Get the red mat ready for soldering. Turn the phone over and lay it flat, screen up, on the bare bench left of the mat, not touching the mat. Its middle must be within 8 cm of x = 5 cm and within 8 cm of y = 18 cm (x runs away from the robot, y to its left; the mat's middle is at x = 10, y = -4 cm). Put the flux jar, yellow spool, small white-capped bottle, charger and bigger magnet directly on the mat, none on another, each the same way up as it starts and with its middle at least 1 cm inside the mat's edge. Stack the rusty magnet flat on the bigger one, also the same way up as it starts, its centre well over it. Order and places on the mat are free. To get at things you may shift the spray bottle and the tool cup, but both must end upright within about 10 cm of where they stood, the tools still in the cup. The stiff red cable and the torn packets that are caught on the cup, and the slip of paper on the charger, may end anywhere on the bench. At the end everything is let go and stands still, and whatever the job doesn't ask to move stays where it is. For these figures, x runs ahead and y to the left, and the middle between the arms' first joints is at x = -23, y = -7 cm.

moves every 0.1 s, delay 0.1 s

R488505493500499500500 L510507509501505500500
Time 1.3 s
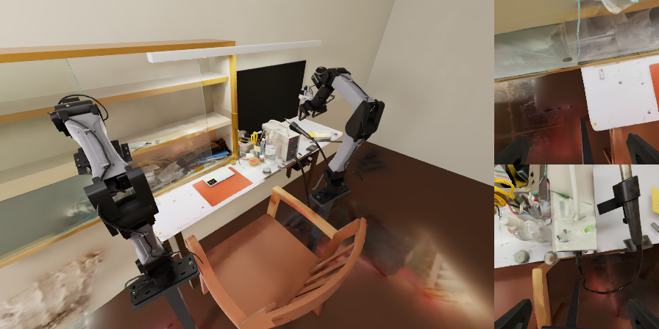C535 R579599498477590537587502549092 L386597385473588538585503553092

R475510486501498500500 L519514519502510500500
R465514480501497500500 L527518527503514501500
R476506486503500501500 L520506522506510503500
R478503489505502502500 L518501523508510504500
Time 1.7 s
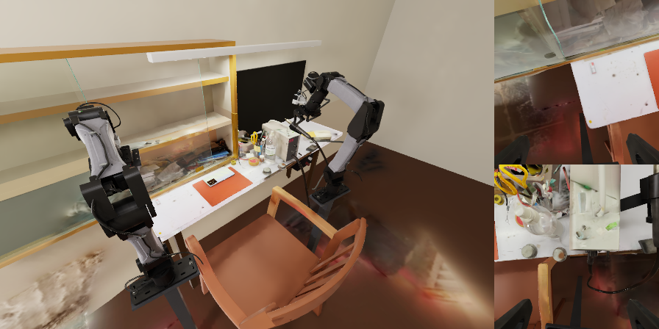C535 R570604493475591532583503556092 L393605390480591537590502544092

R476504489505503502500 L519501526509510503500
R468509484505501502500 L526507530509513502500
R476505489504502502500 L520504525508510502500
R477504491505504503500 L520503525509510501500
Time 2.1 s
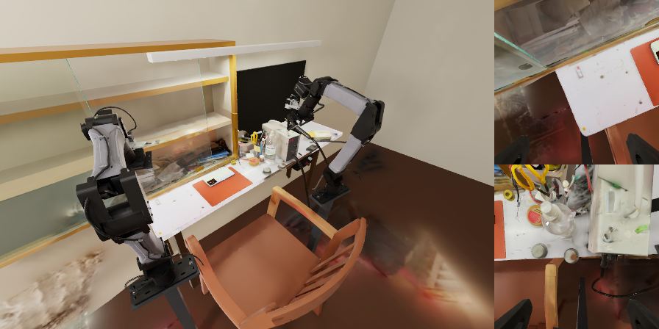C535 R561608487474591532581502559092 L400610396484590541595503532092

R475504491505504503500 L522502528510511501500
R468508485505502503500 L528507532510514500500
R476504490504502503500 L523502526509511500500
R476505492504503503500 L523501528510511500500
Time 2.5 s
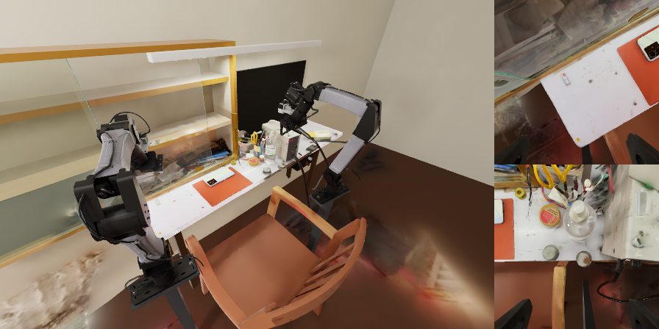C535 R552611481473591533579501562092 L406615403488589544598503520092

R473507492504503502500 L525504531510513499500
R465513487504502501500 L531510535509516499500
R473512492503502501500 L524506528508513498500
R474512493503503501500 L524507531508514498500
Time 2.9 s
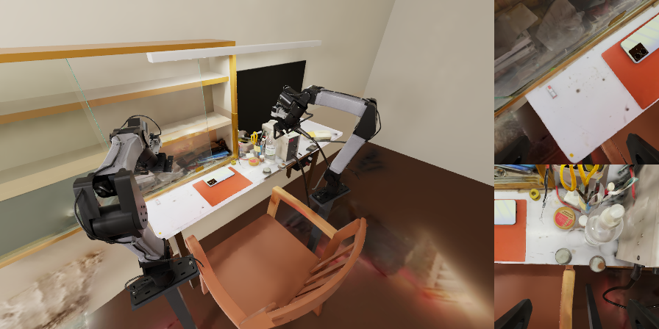C535 R543614476471590534577501564092 L414619410494587549600502509092

R472511492503503502500 L526509532508515499500
R464513487503501501500 L532514536507518499500
R472512490503502501500 L526510529506515499500
R473511492503503501500 L525508530507515498500
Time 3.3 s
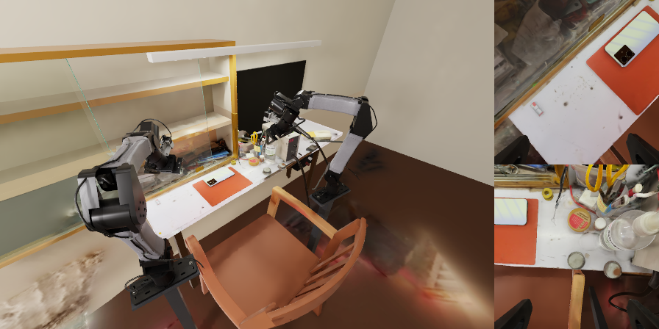C535 R533618471470589534575500566092 L421625417500586551600502496092

R471510491504503502500 L528508531508516498500
R464513487504501502500 L534513535508518498500
R471509491503501502500 L529510528506515498500
R483501499503503503500 L528509529507515498500
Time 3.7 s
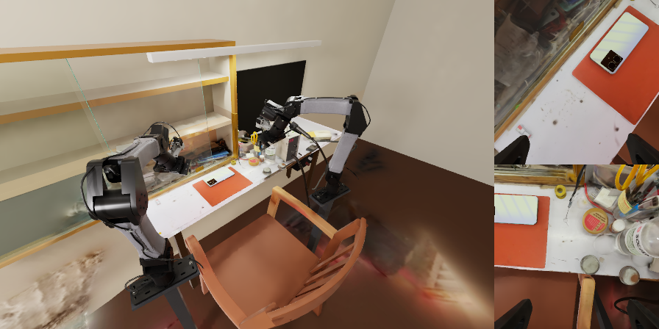C535 R525624466471590533573498568092 L428630425507585553599502484092

R492493505503504504500 L529508531508517498500
R495492505503504504500 L535512534508519498500
R496492505503503503500 L529509527507516498500
R496492504503503503500 L530507528507516498500
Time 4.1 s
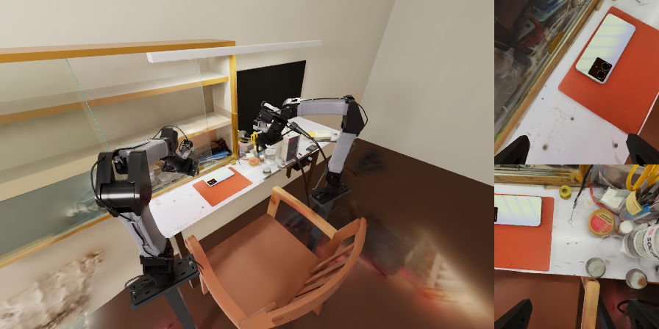C535 R522625466470589534574499568092 L435637432515584553596502471092

R497493503503502502500 L531505531508517497500
R497494502 L536510536508519497500
R497495501 L530502531508516497500
R498497501 L530496534510516497500
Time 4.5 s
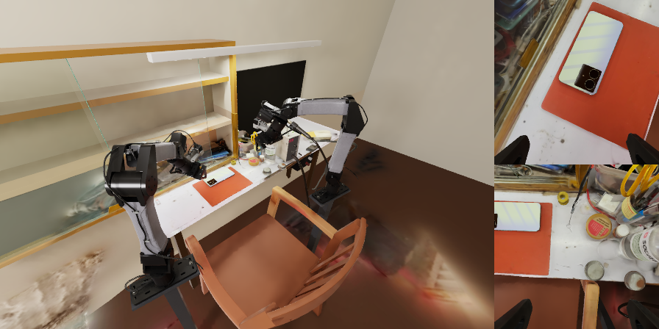C535 R522624466470588537575498566092 L443645438522584549591501459092

R499499500 L532494537512518497500
L538499541511520497500
L532499531509517497500
L532500530508517497500
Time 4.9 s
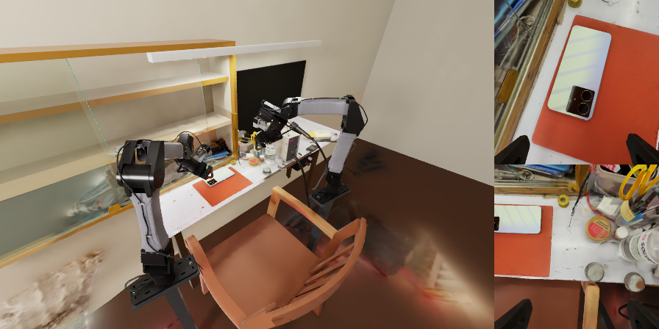C535 R521623467469587538575498566092 L450649446529582549585502447092

L533499532509517496500
L536501537510519496500
L533502529508517496500
L529500524507515496500
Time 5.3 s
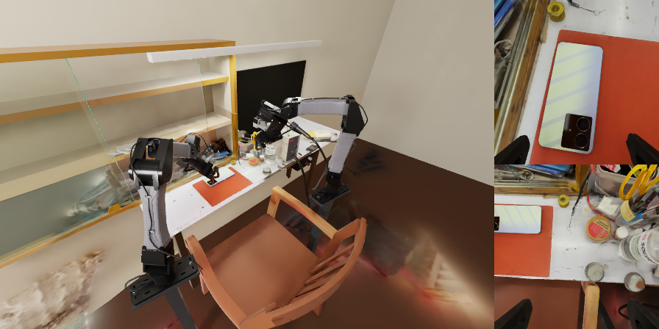C535 R521623467469587538575498566092 L457654453536581547577503436092

L527496523507514496500
L526495523507513496500
L525497520506512496500
L522497515505511496500
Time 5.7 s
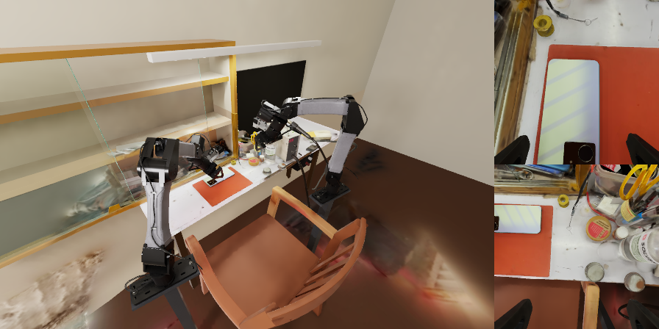C535 R521623467469587537575498566092 L462657459540579546571505430092

L520496513505510496500
L519495512505509496500
L518495512505509496500
L519495512504509496500
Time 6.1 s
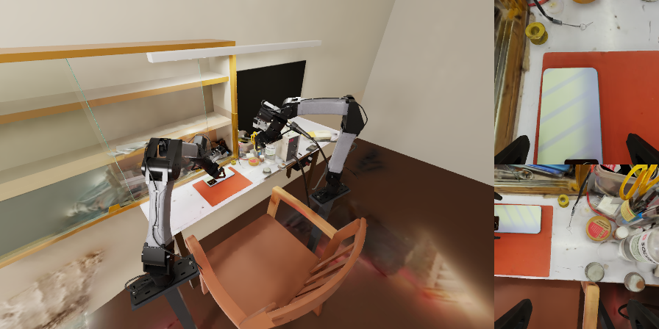C535 R521623467469587537575498566092 L465659461543579544567505426092

L519495512504508497500
L517495510504507497500
L515495506503506496500
L512494505502506496500
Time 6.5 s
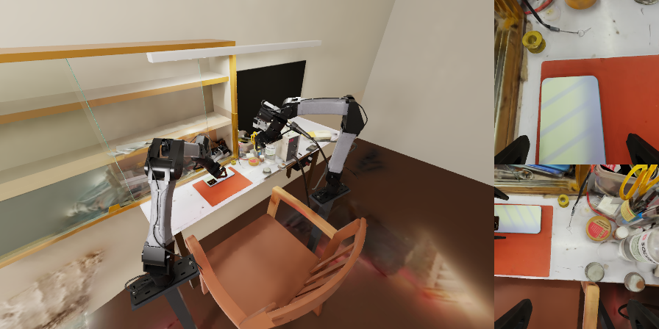C535 R521623467469587537575498566092 L467659463544578544565507424092

L511494505502505496500
L511494505502505496500
L510494504502505497500
L509495503502504497500
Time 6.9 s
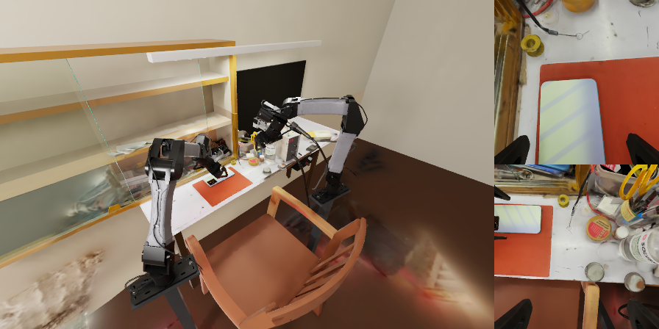C535 R521623467469587537575498566092 L468659464546577544563507423092

L507497501501503498500
L505499500
L503499500
hold
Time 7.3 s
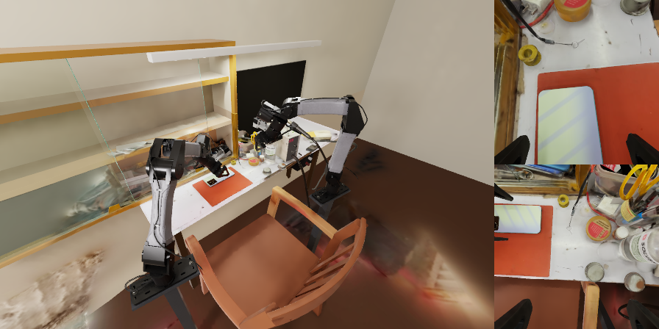C535 R521623467469587537575498566092 L470658464549575544561506421092

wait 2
L497503503499498500500
L496505506
L494508509498496500500
L492511511497495501500
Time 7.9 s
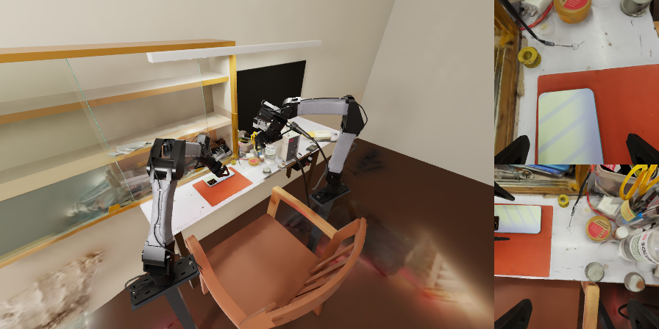C535 R521623467469587537575498566092 L470658465549575544561506421092

L492515507496494501500
L492517504495492501500
L491518500494492501500
L491515501496492501500
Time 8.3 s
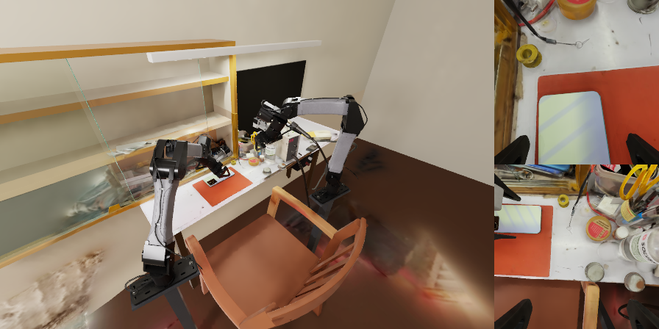C535 R521623467469587537575498566092 L471662467549576543562504421092

L491515501496492502500
L491514502497492502500
L491517501497492502500
L491518501497492503500
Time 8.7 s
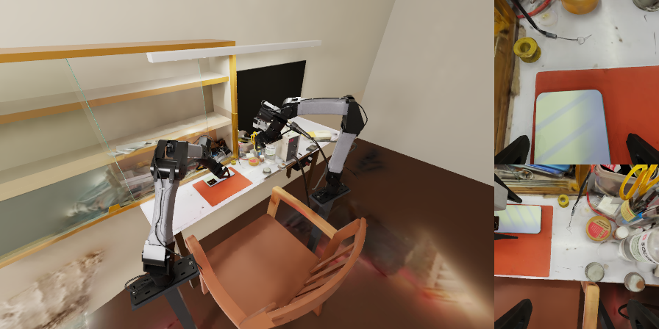C535 R521623467469588537575498566092 L471663467549576542564502423092

L491519500497493503500
L492520499496493503500
L492518498496494503500
L492516498497494503500
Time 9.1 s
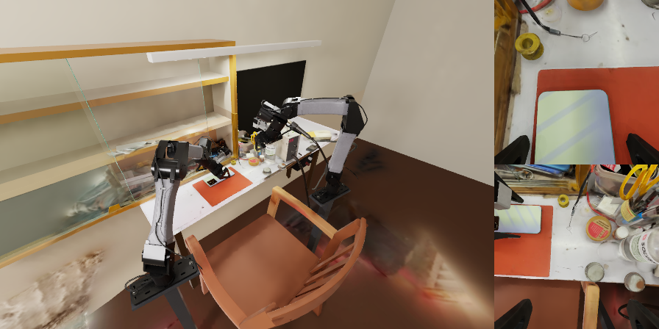C535 R521623467469588537575498566092 L470665468548577543566501424092

L493513498498494503500
L493511498498495502500
L493512497497495502500
L493511497497495502500
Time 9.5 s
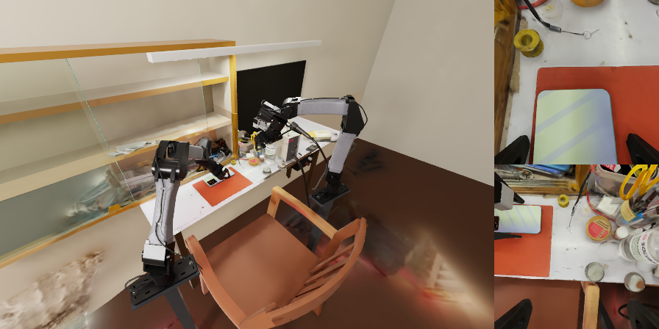C535 R521623467469588537575498566092 L470666468547577543566501425092

L494510498498496502500
L495507499499497502500
L497503500
hold
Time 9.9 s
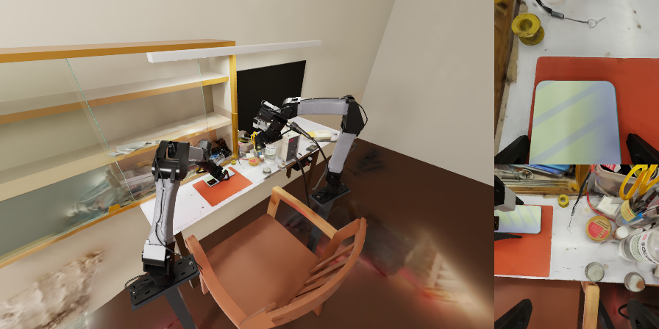C535 R521623467469588537575498566092 L468669467544579543569501427092

hold
hold
hold
L500500499499500500473
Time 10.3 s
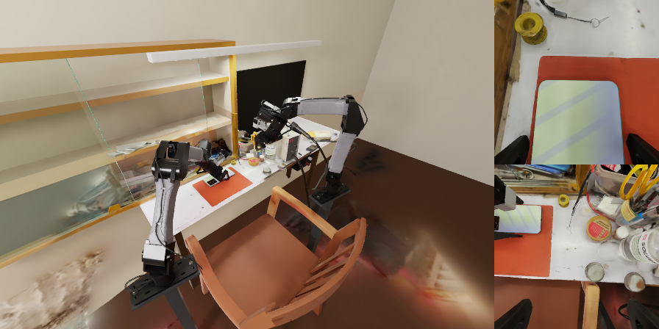C535 R521623467469588537575498566092 L468669468544579544569502428092

L500500499499500500473
L501500498499500500486
L500500498499500500487
L500500498499500500487
L500500498499500500487
L500485499502500499490
L500470499505500499490
L500463499506500499490
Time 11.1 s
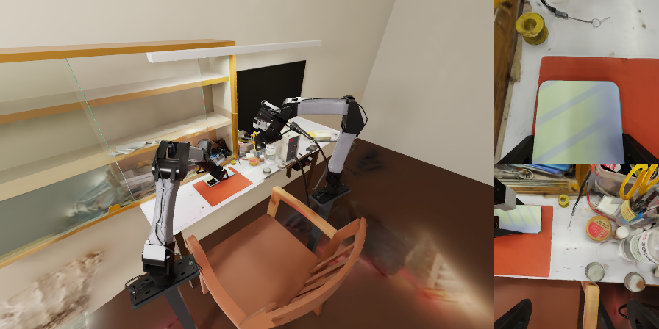C535 R521623467469588537575498566092 L468669468543579544570502428079

L501458499507501499490
L501452502509501499490
L501450505510501498490
L502450506511501498490
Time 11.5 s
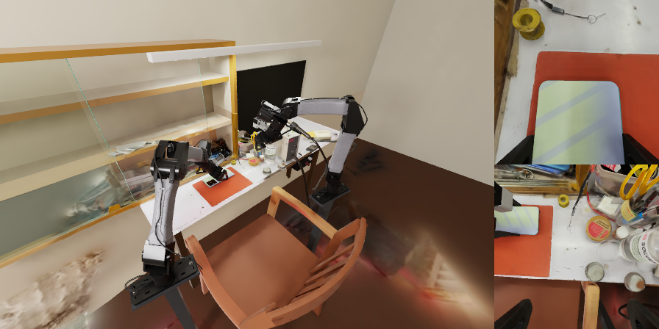C535 R521623467469588537575498566092 L468668466543579543570501428079

L502451504509496491490
L502454500507492485490
L503453499507488479490
L506448504510487474490
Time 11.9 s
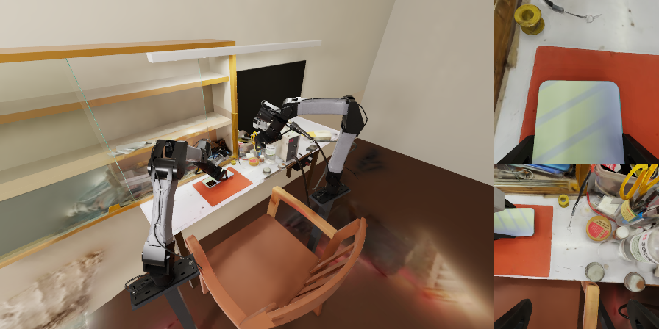C535 R521623467469588537575498566092 L467667462543579543574496433079

R493503496496503507500 L506442509512486472490
R486506493493505514500 L506440510512485470490
R480508490491507520500 L506442509511485470490
R475504489490509526500 L506444506510486469490
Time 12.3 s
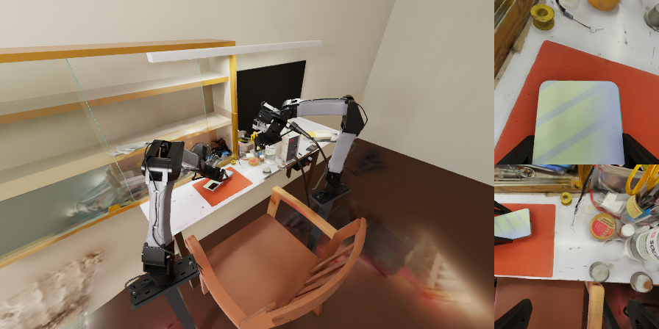C535 R520627465468588534576503564092 L467665459549571551582481447079

R470494489491510531500 L506446505510486469490
R467488490491511533500 L506447503510487469490
R465487491490511534500 L506448502509487469490
R465488491490511534500 L506449501508487469490
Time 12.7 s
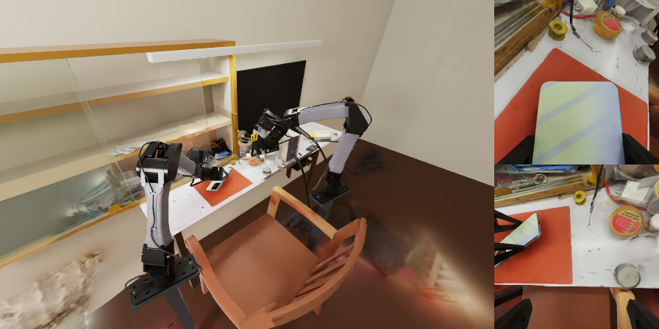C535 R515633461454584530579523556092 L467661457554559561584461463079

R465487491490511534500 L506450500508487469490
R465484491490511535500 L506450499509487470490
R464481492490511536500 L504449500509487471490
R465480493490511536500 L504448500509486471490
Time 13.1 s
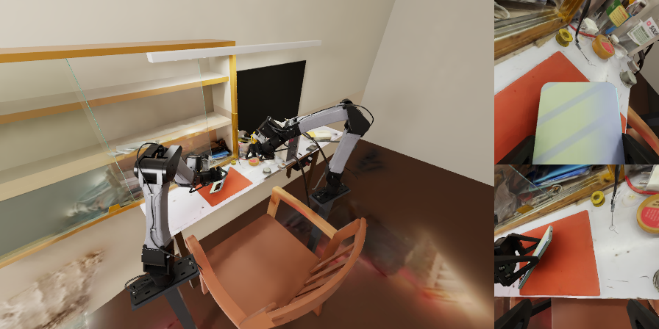C535 R508638457439575528577546545092 L467659454556547569577440479079

R465478493490511536500 L504447501510485472490
R465479493490511536500 L504445501511484473490
R465482494489512535500 L503443502513484473490
R467487496489513534500 L501440503514483473490
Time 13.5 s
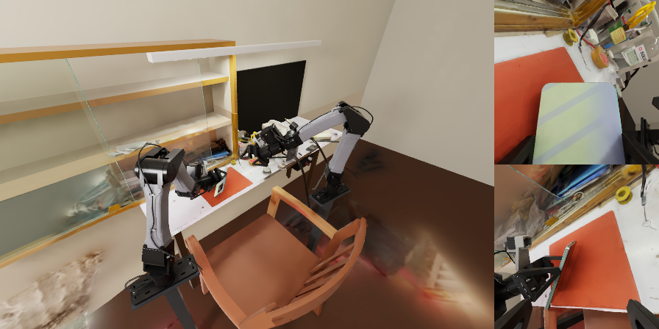C535 R500639453424560526565568533092 L467660450553540575564423495079

R469486498490513534500 L499437504515482473490
R471483499490514535500 L497435505516481473490
R472479499490514536500 L497435504516481472490
R473478499490514536500 L495433504517480472490
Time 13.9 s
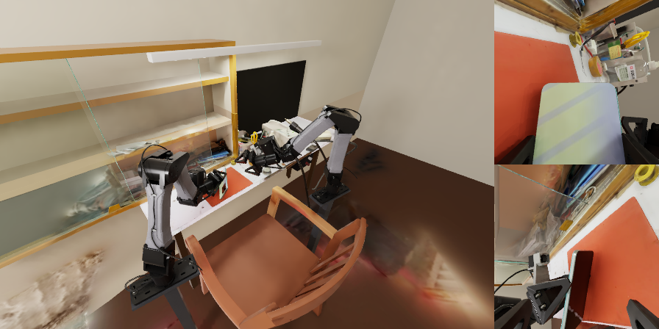C535 R491644449415545528551584520092 L468659446548534581547412509078

R476477500490513535500 L494433505518481473490
R480476502491513532500 L493434505518482475490
R485475503492512529500 L493435506518484478490
R491472505494509524500 L493438507518488483490
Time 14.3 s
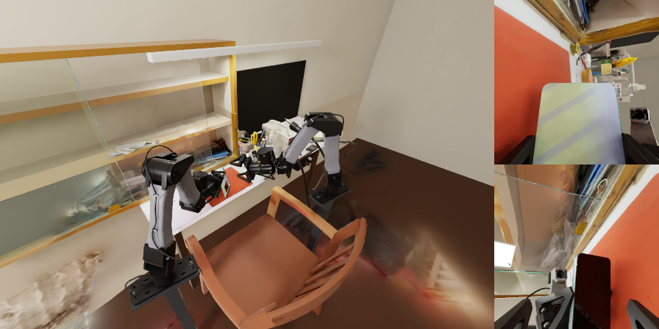C535 R483646446410528533533594509092 L469657444539527588527405517078

R492472505495508522500 L493440506518489485490
R491473505495508521500 L494440505518490486490
R490478503495507519500 L496440503518491486490
R490480502495506518500 L497440503518491486490
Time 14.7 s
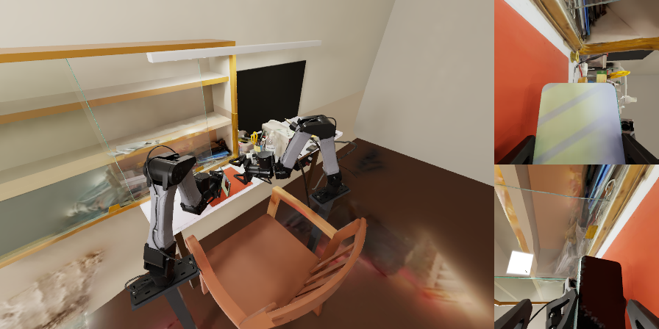C535 R481645446409518537521598503092 L468656443532525591517404521078

R490478502495507519500 L496439504519491486490
R492478503496506517500 L495440504519492487490
R495479504497505514500 L495442505519493489490
R498479505498504512500 L496443505518495491490
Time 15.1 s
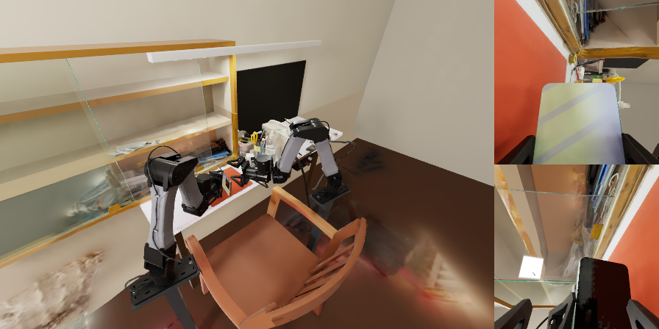C535 R478645445409511540512599500092 L468655443528523593509403521078

R498480505498504510500 L497444506518496493490
R498483505498503509500 L498444506518497493490
R498484504498503508500 L498446505518498494490
R499487503499502506500 L499450505517498494490
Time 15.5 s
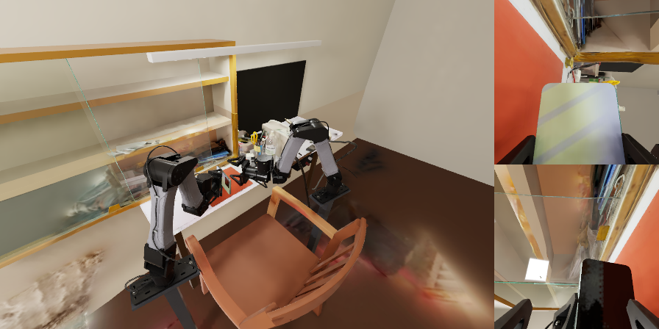C535 R478643445409507542507600498092 L467652443526520594507402519078

R499492502499501504500 L499461504514499496490
R500496501 L500475503510499497490
L501486502506500498490
L501491502504500499490
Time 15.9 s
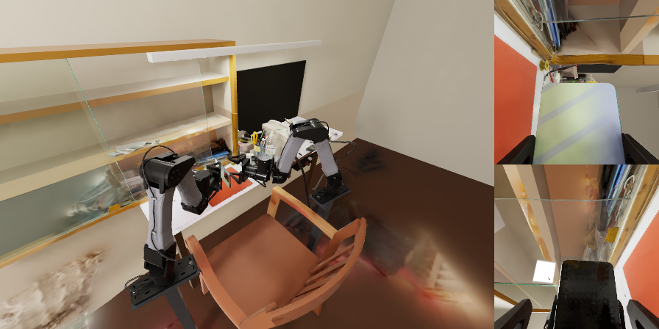C535 R477640446410503543502600497092 L466642444525508596502400508078

L501496501
L501499501
L501500501
L501502501
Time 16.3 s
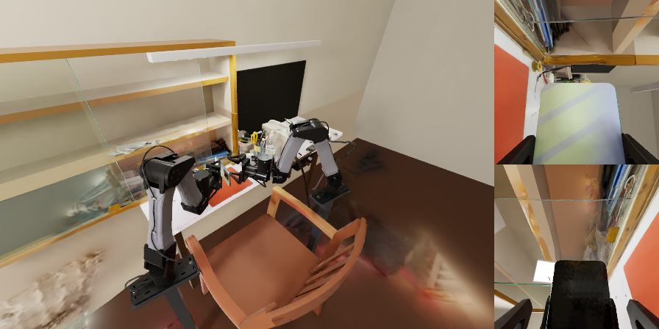C535 R477640446410503543502600497092 L466640444525505597501400505078

L501502501
L501502501
L501502501
L501502501
L501502501
L500503501
L500504500
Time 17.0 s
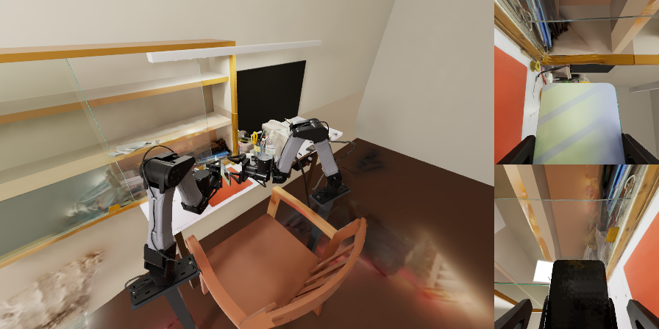C535 R477640446410503543502600497092 L467640444525505597501400504078

L500504500
L500504500
R499502487501497499500 L500504500
R498502477501495499500 L500504500
R498502474500494500500 L500503500
R498502473500494500500 L500504500
R499502478500495500500 L500503500
R499502481501496500500 L500503500
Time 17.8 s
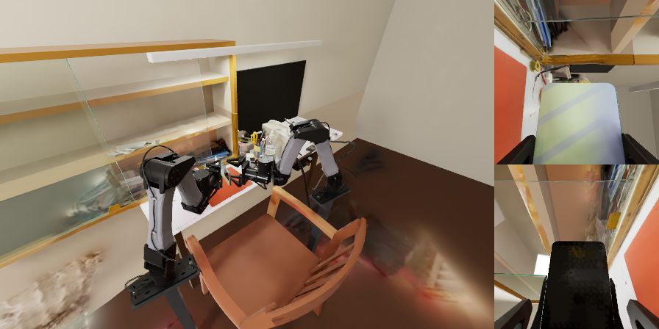C535 R477640439407503538502600497092 L467640444525504597501400504078

R499502484501496500500 L500503500
R499502487 L500503500
R499502489 L500503500
R499502488500497500500 L500503500
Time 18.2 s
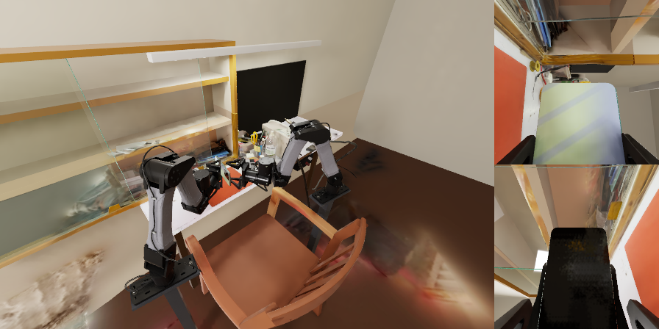C535 R477640435406503535502600497092 L467640444525504597501400504078

R499502487500497500500 L500503500
R499501487 L500503500
R500501489 L500503500
R499501492 L500503500
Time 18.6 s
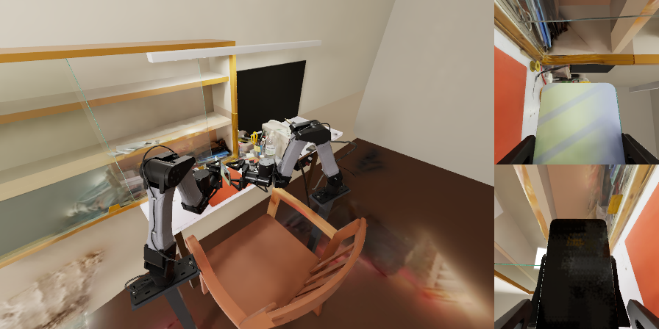C535 R477640432406503533503600497092 L467640444525505597501400504078

R500502496 L500502500
R500502497
R500501497
R500501497
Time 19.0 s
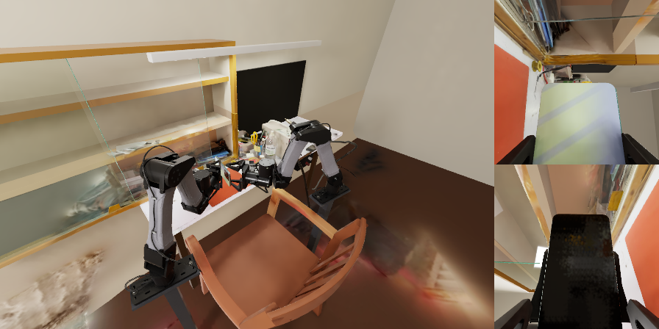C535 R477640431405503532503600497092 L467641444525506597502400505078

R500501498
hold
hold
hold
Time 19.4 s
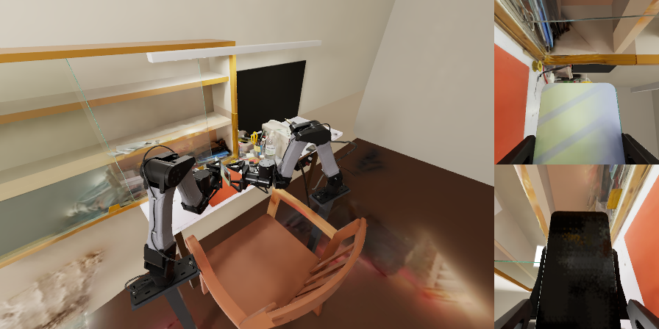C535 R477641430405504532503600497092 L467641444525506597502400505078

hold
hold
R499499500500499500474
R499499500500499500474
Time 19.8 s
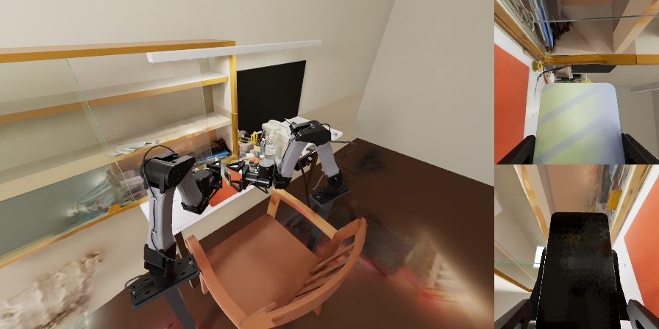C535 R477641431405504532503600497086 L467641444525506597502400505078

R500499500500499500486
R500503500 L500497500
R500503500 L500497500
R500503500 L500497500
R500503500 L500497500501500499514
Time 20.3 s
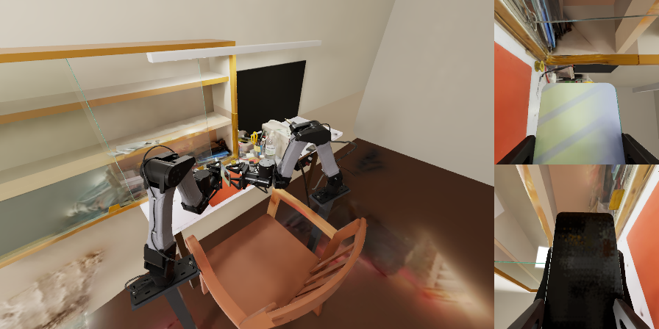C535 R476640431405503532502600497067 L467641444525507597502400506078

R501503501 L500497500501500499512
R501502500 L500497500501500499509
R501503500 L500497500
L500497500
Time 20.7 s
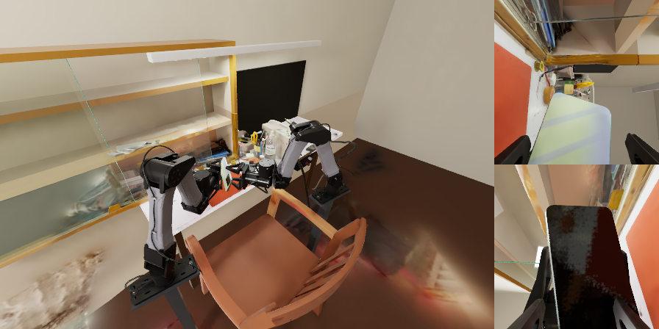C535 R477640431405504532503600497067 L467641444525506597502400506090

R501498499
R501497499 L488505491
R501497500 L477507482497501501500
R501497501 L468505473495501503500
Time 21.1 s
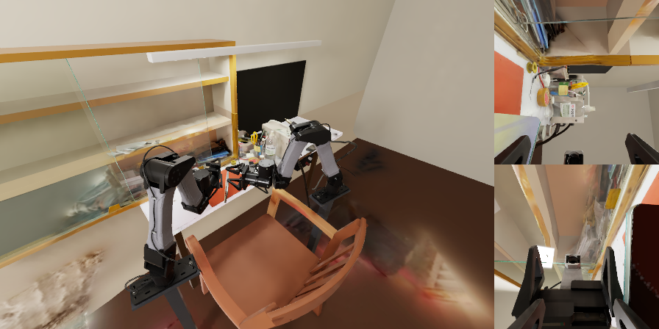C535 R476641430405505532504600498067 L466639444525503597501400503090

R501497501 L461499469495501504500
R495498497506497499500 L465489469492503509500
R489499494512493497500 L469493469486505515500
R488499493513493497500 L480507474482506516500
